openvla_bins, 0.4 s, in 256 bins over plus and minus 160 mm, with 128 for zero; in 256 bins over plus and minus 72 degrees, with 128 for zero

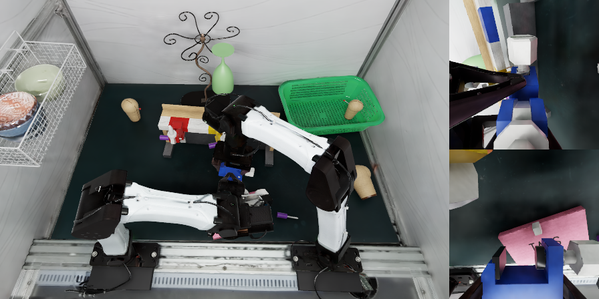R 17 62 790, -9 62 78, 98 19 -4, 66. L 14 92 759, 1 -50 87, -15 86 49, 32. Camera 861, 0 -54 -84

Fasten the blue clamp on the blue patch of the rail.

127 126 129 129 128 128 214 128 127 127 128 127 130 0
